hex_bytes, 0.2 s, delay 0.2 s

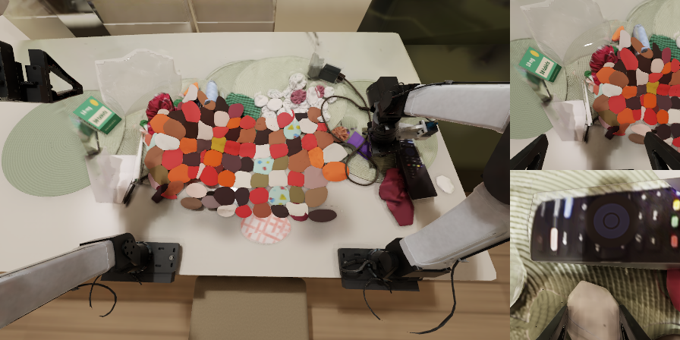R 397 546 269, 47 88 0, -3 2 -100, 48. L -344 239 231, 1 87 49, 100 1 -5, 95. Camera 557, -1 94 34, 100 1 0

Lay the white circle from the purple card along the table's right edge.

8637F572685B8018328C2800800800800800800000
